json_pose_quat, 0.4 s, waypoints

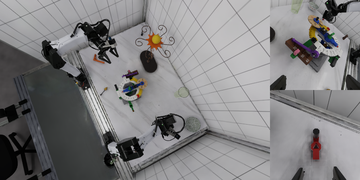R 462 -421 43, 29 -64 -71, -91 -41 1, 45. L 318 232 245, 28 -86 -42, -74 -48 47, 90. Camera 297 -149 976, 8 16 -98, 89 -45 0
{"right": {"position": [0.462, -0.421, 0.043], "rotation": [0.208, 0.778, -0.501, 0.317], "gripper": 0.045}, "left": {"position": [0.318, 0.232, 0.245], "rotation": [0.422, 0.791, -0.291, 0.335], "gripper": 0.090}}

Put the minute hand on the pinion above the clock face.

{"right": {"position": [0.468, -0.425, 0.048], "rotation": [0.206, 0.775, -0.501, 0.325], "gripper": 0.046}, "left": {"position": [0.318, 0.233, 0.245]}}
